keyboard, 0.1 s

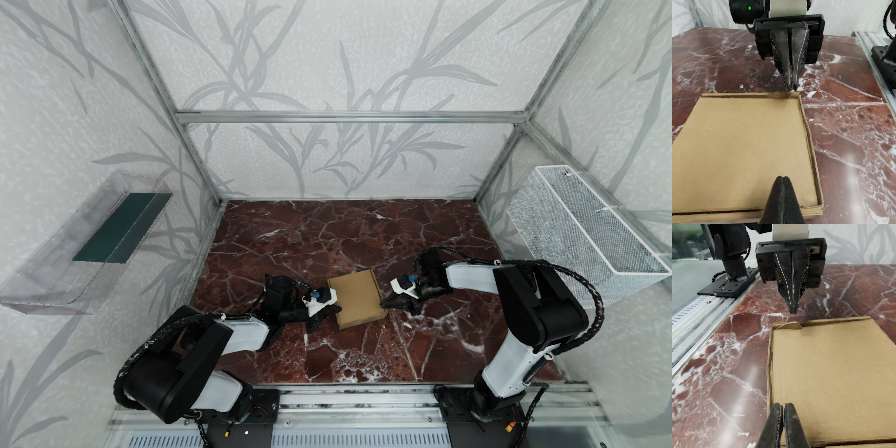R 144 719 287, -92 32 -22, -21 6 98, 0. L 3 713 270, 92 35 19, 20 0 -98, 0. Camera 798, 0 77 64, 100 0 0

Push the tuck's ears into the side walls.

R> w1 L> d3
